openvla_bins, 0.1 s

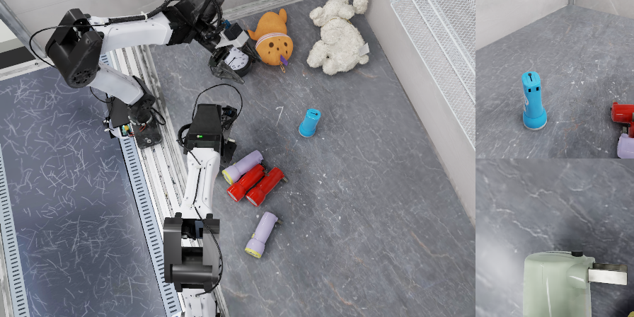R -52 -24 1045, 10 -1 100, 92 39 -9, 35. L 27 -226 964, 78 62 8, -58 77 -26, 76. Camera 1051, 0 -31 -95

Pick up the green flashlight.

133 130 120 133 126 121 0 128 128 128 128 128 128 213
